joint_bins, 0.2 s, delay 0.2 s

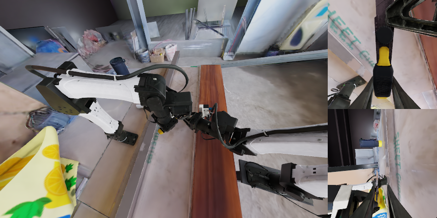R joints 70 96 32 51 3 90, 159 31 125, 37 90 -23, -7 -22 -97, 24. L joints -75 95 82 -76 -2 -44, 82 98 138, 4 -1 -100, -51 -86 -1, 33. Camera -82 3 551, 51 27 -82, 29 -95 -13

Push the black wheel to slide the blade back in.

136 130 130 128 138 130 65 128 128 128 128 128 128 0
